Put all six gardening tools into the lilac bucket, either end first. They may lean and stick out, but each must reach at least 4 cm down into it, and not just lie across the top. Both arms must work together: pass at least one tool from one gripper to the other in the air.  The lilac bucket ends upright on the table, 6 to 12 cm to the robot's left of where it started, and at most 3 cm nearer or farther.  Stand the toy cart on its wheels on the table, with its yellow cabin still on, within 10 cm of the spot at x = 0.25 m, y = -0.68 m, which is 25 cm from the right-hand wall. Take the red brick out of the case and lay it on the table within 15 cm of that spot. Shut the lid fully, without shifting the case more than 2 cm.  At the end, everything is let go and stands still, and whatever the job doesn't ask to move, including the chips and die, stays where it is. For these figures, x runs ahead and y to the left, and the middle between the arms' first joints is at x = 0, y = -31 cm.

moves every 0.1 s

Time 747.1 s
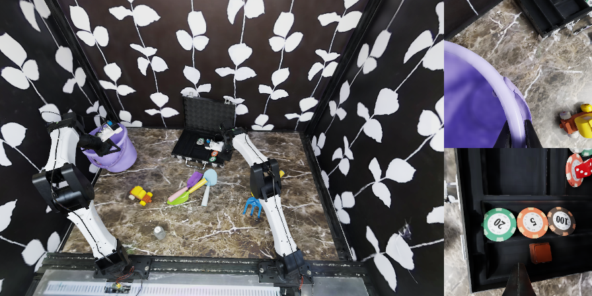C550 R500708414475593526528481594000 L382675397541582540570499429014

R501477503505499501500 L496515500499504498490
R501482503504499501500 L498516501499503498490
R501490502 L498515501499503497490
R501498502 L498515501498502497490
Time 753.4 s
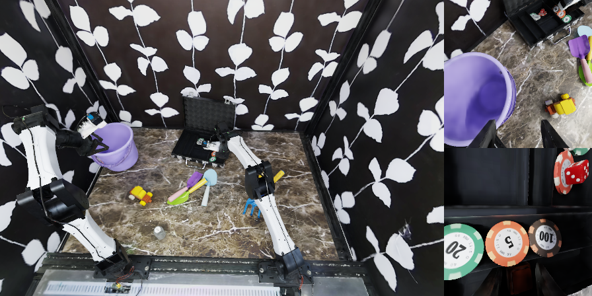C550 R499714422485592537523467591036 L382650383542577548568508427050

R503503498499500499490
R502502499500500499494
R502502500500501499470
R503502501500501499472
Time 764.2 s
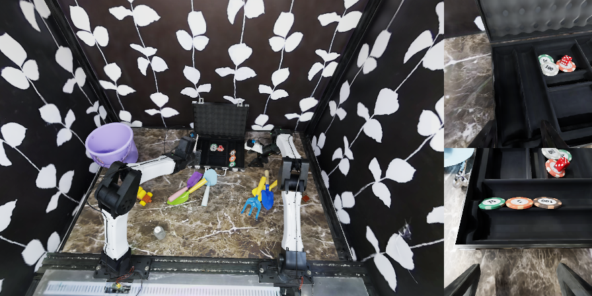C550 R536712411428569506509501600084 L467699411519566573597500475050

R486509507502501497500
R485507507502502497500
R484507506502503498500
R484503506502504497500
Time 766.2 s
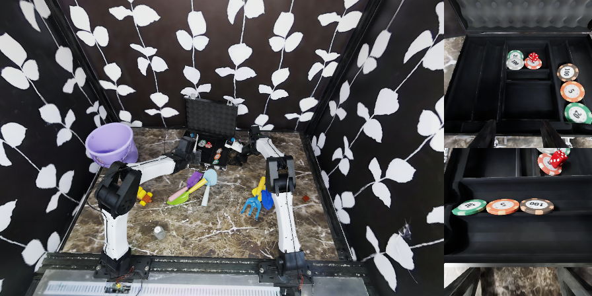C550 R511716417431571515525504597084 L467699411519566573597500475050

R486495496
R488495496
R493492495
R498490494
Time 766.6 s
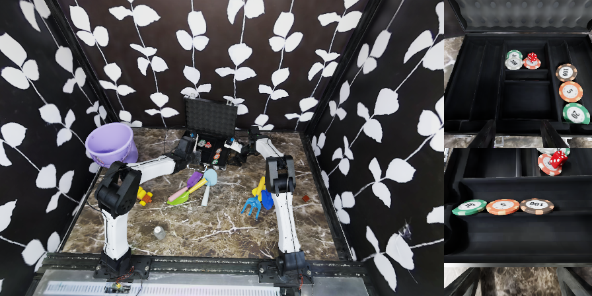C550 R511716417431571516526504597084 L467699411519566573597500475050

R503487493
R507485493
R506485494
R504485496
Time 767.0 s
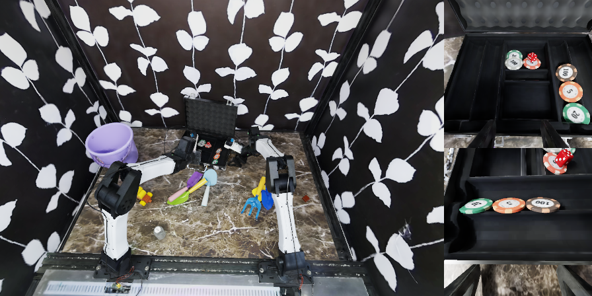C550 R511716415431571514525505597084 L467699411519566573597500475050

R503486498503499498500
R503486499503499498500
R503485499503499499500
R503485500503500499500
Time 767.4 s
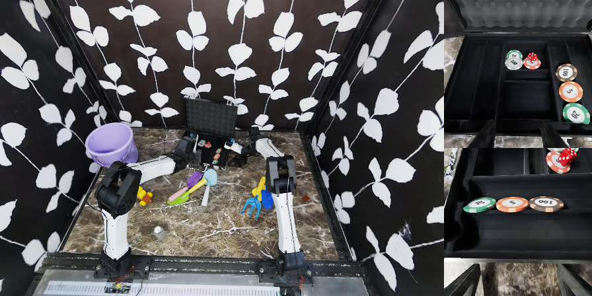C550 R511716414431571513524506597084 L467699411519566573597500475050

R503486501504500499500
R503488503504500499500
R502493504503500499500
R502499504
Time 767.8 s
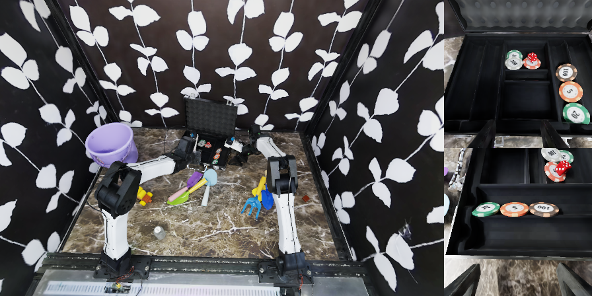C550 R511712414431571515524504597084 L467699411519566573597500475050

R502502503
R501501503
R500501502
R499501502
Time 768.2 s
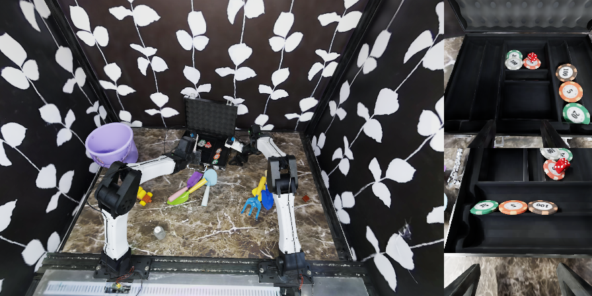C550 R512712414432572515524503597084 L467699411519566573597500475050

R499501502
R499500502
hold
R499503500
R500504499
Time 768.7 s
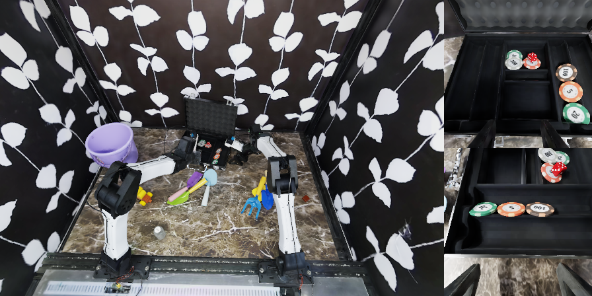C550 R512711415432571516524502597084 L467699411519566573597500475050

R500504499
R500504499
R500504499
R500504499
R500504499
R500504499
R498504500 L498505496496500501500
R497505501500500500500 L497510491492500502500
R494507502 L495514485487500504500
R490509503 L495515482484500504500
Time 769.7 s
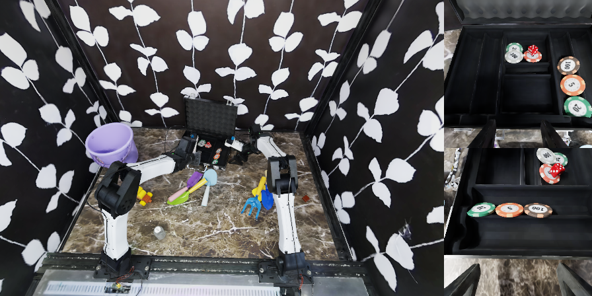C550 R512712416432571517524501597084 L466701409518571569597500474050

R487512502 L495516479482500505491
R483512502 L494518477480500505491
R482507502 L495519479480499505491
R481503503 L496519481481499504495
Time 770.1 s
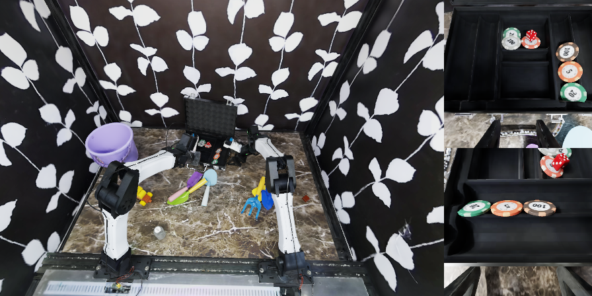C550 R510715416433572517526502597084 L466701405516579559596499474038

R480500502 L498522487485499503495
R480499502 L499523491488499503500
R482498501 L499523496493499502500
R484498500 L500522501496499501500
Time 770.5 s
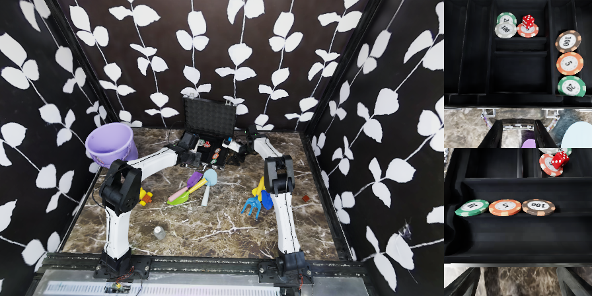C550 R509715417433573517527502596084 L466704404515584552596499474035

R488497499 L500523500
R491496498 L500524501
R500491497 L499526500
R508485496501499503500 L498529498496499501500
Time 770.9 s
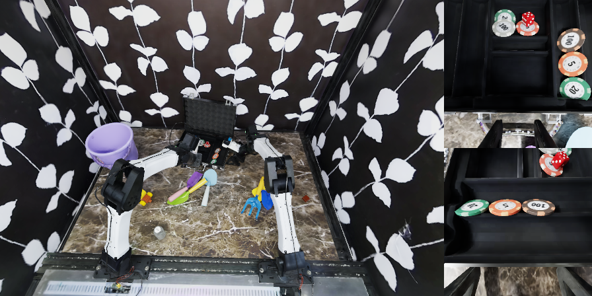C550 R509715417433573517527502596084 L466706404515584552596499474035

R515473504504506507500 L497527500495499502500
R520460511507512511500 L498524503495499502500
R518442529512521518500 L500518506497499501500
R511427545518526524500 L501511508
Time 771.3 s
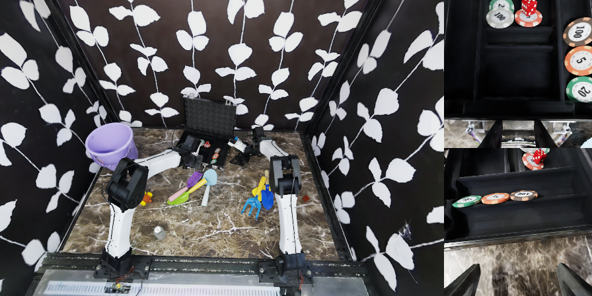C550 R516711419431567528540503592084 L467711405515585550596499474035

R503421553520526529500 L500508507
R499421555520525533500 L499508506
R499420556520521537500 L498510503
R503417555520519540500 L496512500497499502500
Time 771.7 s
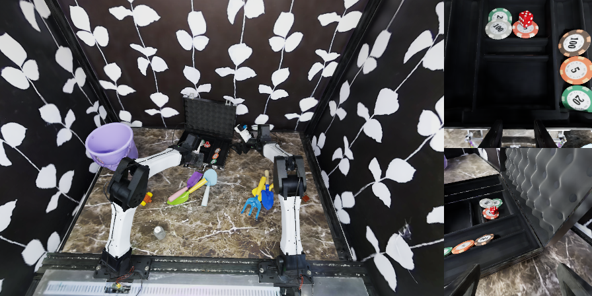C550 R517696434427541555561503579084 L468710407516584552596498473035

R505417553520514541500 L495513498496499502500
R506428549518510541500 L495513498496499502500
R504446538514506533500 L495513498496499502500
R503455525511503526500 L495513498497499502500
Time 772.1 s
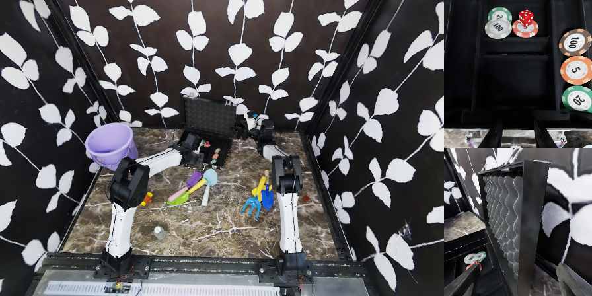C550 R519681448426509567568513572084 L468710407516584551596498473035

R502462512509502517500 L495512498497499502500
R502468506508501510500 L495512497497499502500
R502477503506501506500 L495512497497499501500
R502485502504501504500 L495511496497500501500
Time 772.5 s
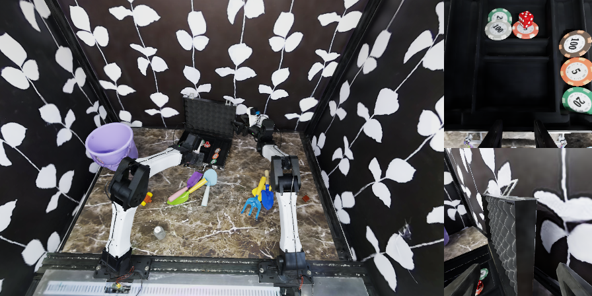C550 R519675451426496568566518573084 L469710408516584552596498474035

R502489502504501503500 L495511496497500501500
R502491502503501502500 L496511496497500501500
R502493502503501501500 L496511496497500502500
R502496502 L496511495497500502500
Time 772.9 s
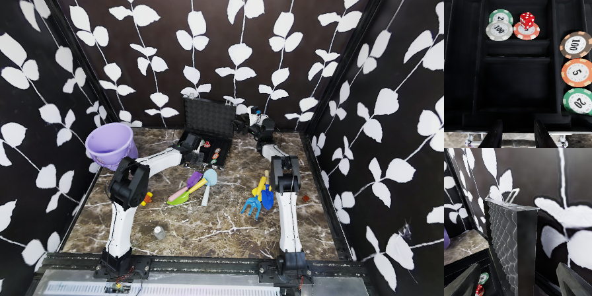C550 R519672451426493567566517573084 L468710408516584552596498474035

R502499502 L496511495497500502500
R502501502 L496511495497500502500
R501502501 L497511495497500502500
L497511495497500502500
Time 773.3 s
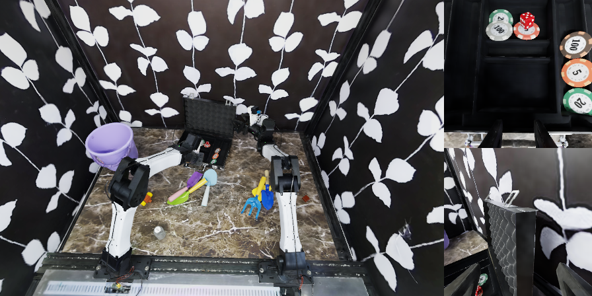C550 R519672451427492568566517573084 L468710408516584552596498474035

L497511495497500502500
L496511495497500502500
R497502500499499500500 L497511495497500502500
R494503501498497500500 L497511495497500502500
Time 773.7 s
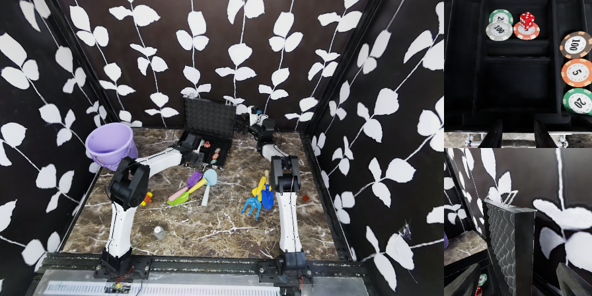C550 R519672451427492568566517573084 L468710408516584552596498474035

R488503504497494500500 L496504494496500502500
R482504506496492501500 L494498493496499503500
R478504508496491501500 L496475497504499500515
R477505508495491501500 L499452501512498497515
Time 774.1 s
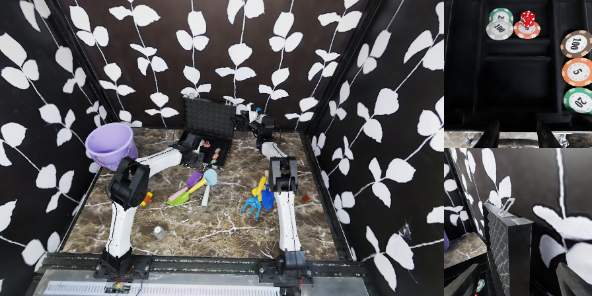C550 R518670455425490565563516576084 L468710408515585551597499474045

R475503506497493500500 L498437493525498493518
R476501504498494500500 L499422487538497488511
R477499495500494499500 L501428482542498487513
R479498488502493499500 L508433487543499486508
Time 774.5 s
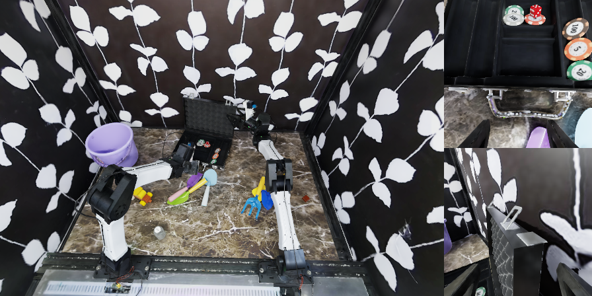C550 R512668457422488562560514579084 L462706396516575564597501475064

R482500479505490496492 L509456490532501489507
R484499473509487494492 L504476489520501494500
R487493469513485492491 L506471499515501495500
R489483467517484491495 L508462507515501495500
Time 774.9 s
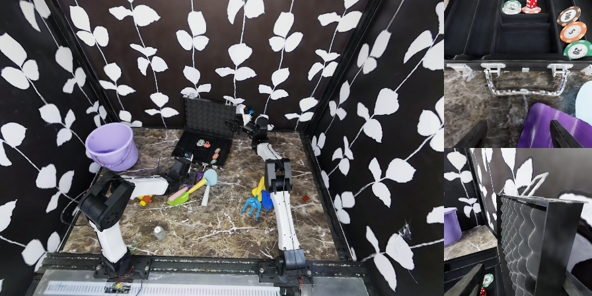C550 R509676453417491554553510584073 L460711389517570569597501474069

R491477467519484490493 L511454512516501494500
R489477464519482489495 L510455512515501494500
R489479464519481489493 L509458510513500495500
R489481463519481488495 L508459509513500495500
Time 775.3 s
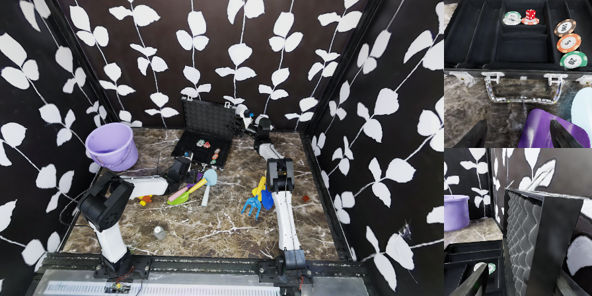C550 R510676447411493544544495589065 L461707391519566573597501475069

R488484463518482488493 L508463508511501496500
R488487463517482487495 L506474505508501497500
R488487467515484488494 L503488503504500499500
R489487470514486489500 L501498501
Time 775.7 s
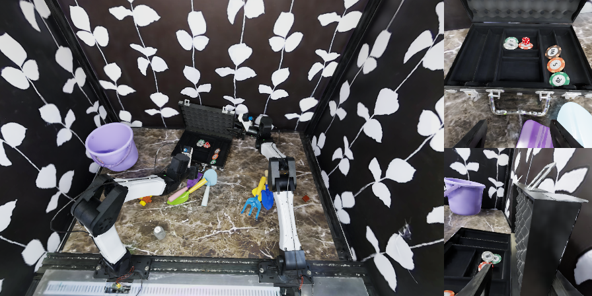C550 R508677441406498533533478592057 L463699393521559578597499474069

R491484475512489492500
R492481479510492495500
R492486483507495495500 L500502500
R493491484505497493500 L500502500
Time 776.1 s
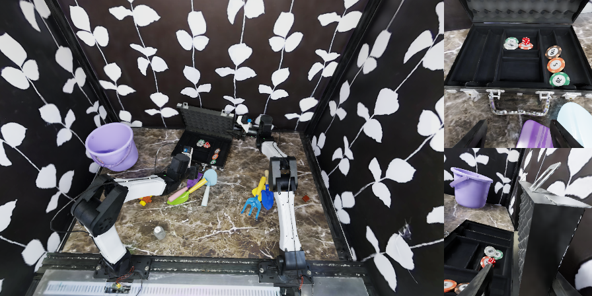C550 R508677439404501530528469591056 L463699393521558578597500474069

R492496481508500488500
R490501478510502483500
R489502474515504479500 L500502500
R487503472519504476500
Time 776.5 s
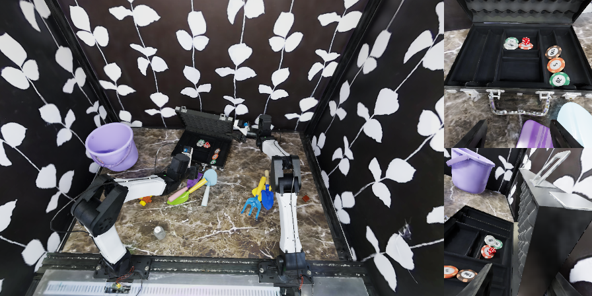C550 R507679435407514535526456586056 L463699393521558578597500474069

R487504470520504474500
R487503471521504473500
R489506473519505472500
R492509476518507472500
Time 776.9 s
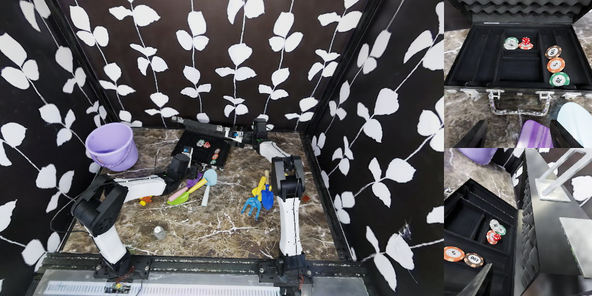C550 R504683427416531544516436575056 L463699393521558578597500474069

R494511479516508472500
R496512480515508472500
R496510482514508473500
R497509482513508474500
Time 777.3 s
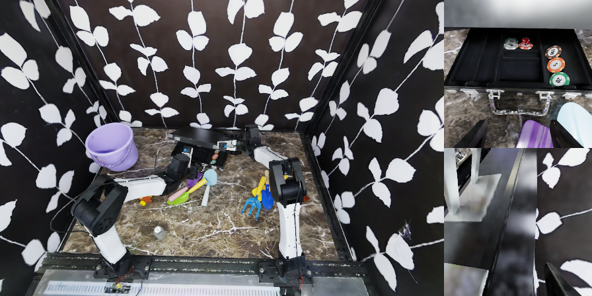C550 R501691422430547555502425566056 L463699393521559578597500474069

R497506482512506478500
R495500483512505481500
R493493486513502486500
R491488488514499490500
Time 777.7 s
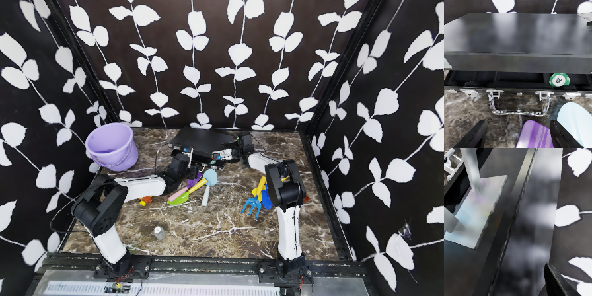C550 R501700417445557561489423563056 L463699393521559578597500474069

R491486489514496494500
R490486488513494496500
R493484487511494498500
R497483486509494499500
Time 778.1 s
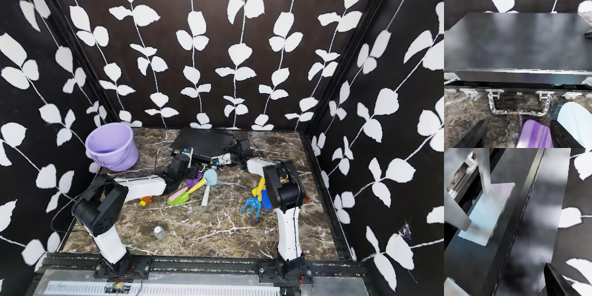C550 R501703414448556564482419557056 L463699393521559578597500474069

R502484485505494500500
R506484485503494501500
R510484484501494502500
R514483483500494502500
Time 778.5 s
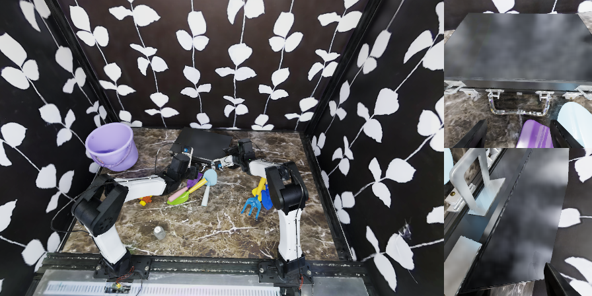C550 R503703412447556564480419555056 L463699393521559578597500474069

R522477480500494502500
R527471477500494502500
R533468477499494502500
R535468478499495502500
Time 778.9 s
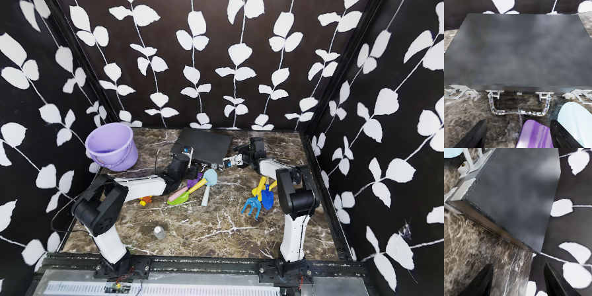C550 R514697410447555564481418554056 L463699393521559578597500474069

R527474482500496502500
R517480483500497501500
R504489484500496501500
R497494485499495501500
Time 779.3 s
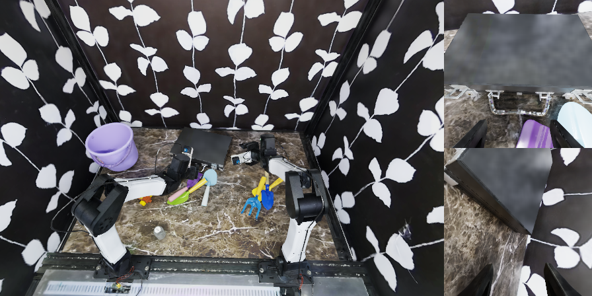C550 R524690409448554567482417553056 L463699393521559578597500474069

R494496485498495501500
R493495486499495501500
R493494486499495501500
R493494487499496502500
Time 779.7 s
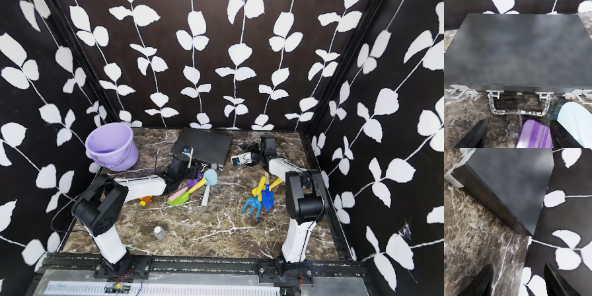C550 R523690408447554565481417553056 L463699393521559578597500474069

R495494489499496502500
R497495493
R498498496
R499501498
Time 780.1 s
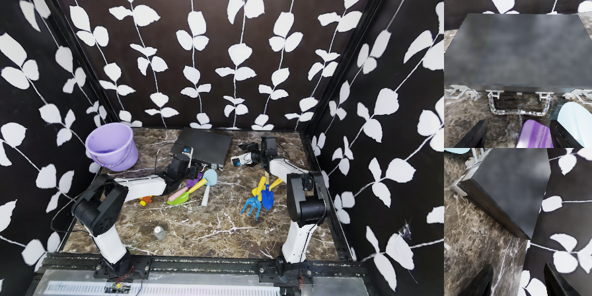C550 R522689406444553564481417552056 L463699393521559578597500474069

R500502499
hold
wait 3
R501500499499504500500 L501502501
R502501497498507501500 L502504503
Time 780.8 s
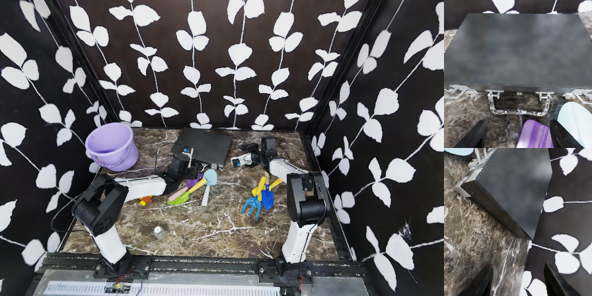C550 R522690405445554563481418554056 L463700393521559578597500474069

R507502493495517504500 L504509507500500500506
R508501490493526507500 L505513511500500499506
R511500488491534510500 L507515515501500499507
R514498490490540511500 L508514517
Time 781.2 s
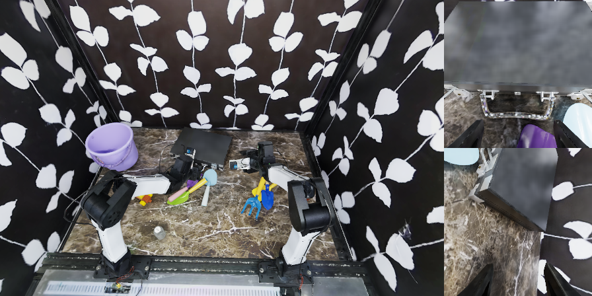C550 R523692398455558568497423564056 L464706395520562576597501474077

R518498491489544512500 L508509517503501498500
R521499491489546512500 L506504517504500497500
R523503488487547513500 L504499518504500498500
R524507485486547513500 L503498519504500498500
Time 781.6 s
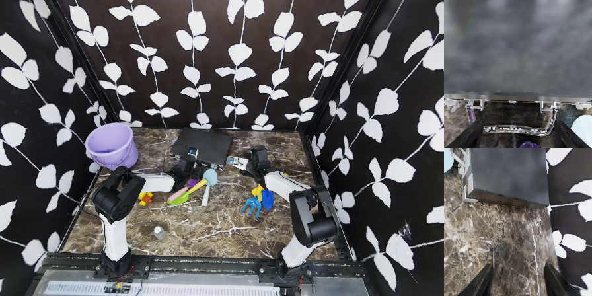C550 R525691394474562574526431567056 L467710398521561576597500474078

R525509483485548512500 L502497518503500498500
R525510480485548512500 L501497516
R524508480485548511500 L501497515
R524502481487548511500 L501497515
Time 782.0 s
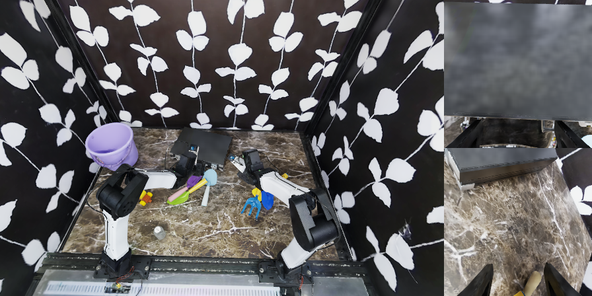C550 R530696387496573568559447560056 L468709403521560577597499474078

R522499482489548511495 L500499513
R522503479488548511495 L499498514
R522508477486547510500 L498497512
R522512475484547509500 L497496511
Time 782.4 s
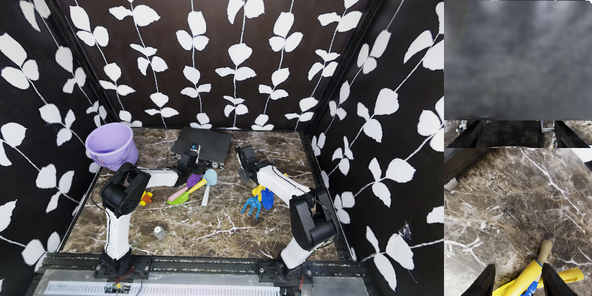C550 R534694381514582555588464530051 L470710405522561576596499473078

R521514474483546509500 L496496509
R520514471483546508500 L496496508
R519513471484546508500 L495494505
R518512470483545508500 L495493503
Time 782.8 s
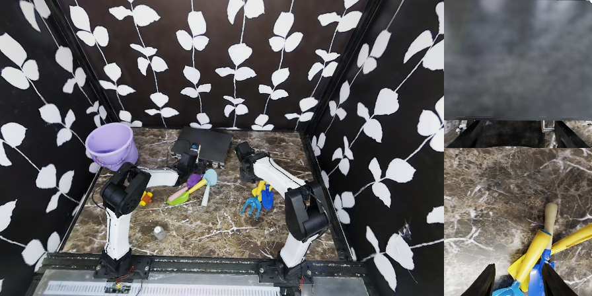C550 R537697373523591534597477496051 L470710406522561576596499473078

R517512471484543508500 L493487496
R517511472484541508500 L492481490
R513509477487533505500 L490471483
R510507482489525503500 L490461477
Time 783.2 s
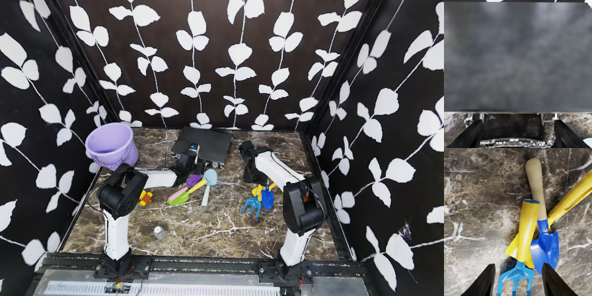C550 R541699366522597514592484464051 L468707404522560577596498473078

R506506489493515501500 L490454475
R505504494495509499500 L491456474
R505504498496506498500 L492469476
R505504500497504497500 L492483478497499503500
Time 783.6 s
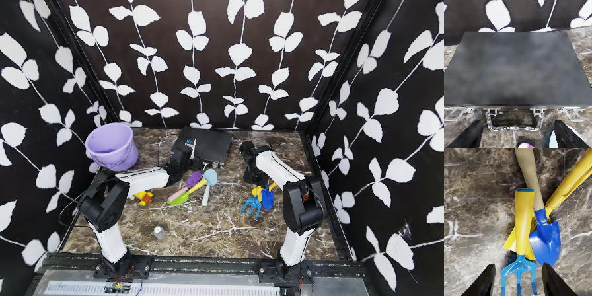C550 R541699364520598509589486457051 L467692400524556579596498473078

R505504501497503497500 L492497483496499503500
R505503501498502497500 L493502486497499503500
R505503501498502497500 L494502489498499502500
R504501500499501497500 L495500490
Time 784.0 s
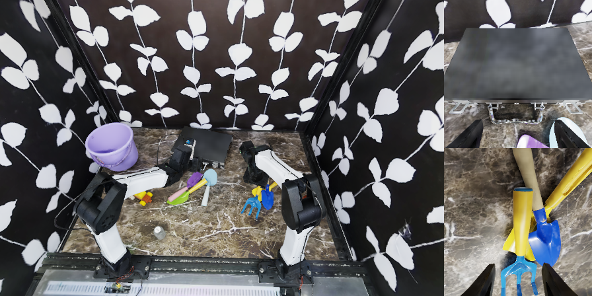C550 R541700364521598507588484456051 L466692398523558578596499473078

R504500501 L496498491
R503499501 L496498491
R502499501 L497497493
L498497497
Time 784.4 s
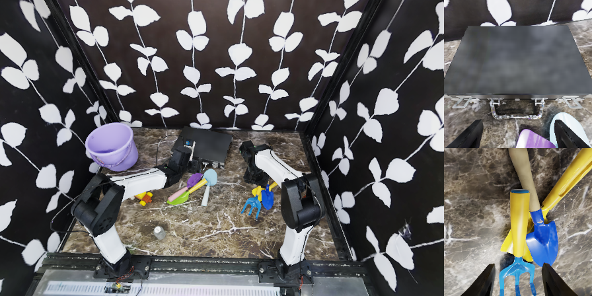C550 R542700364523597506588482455051 L465692396522559578596500473078

L499498499
hold
hold
hold
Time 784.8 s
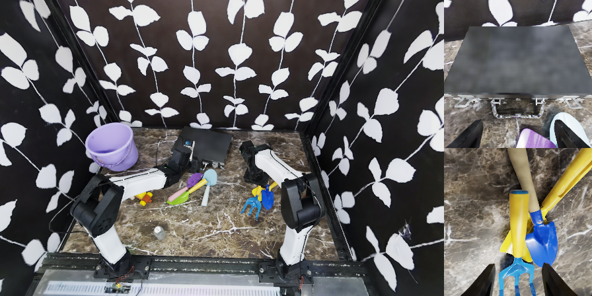C550 R542700364523597506588482455051 L465691396521559578597500474078

hold
R499503498499500503494 L500497499500500496500
R500506496498500506494 L499494498501501492500
R499514491496500513485 L498484496503504481500
R498522485494499519488 L500474496505507471500
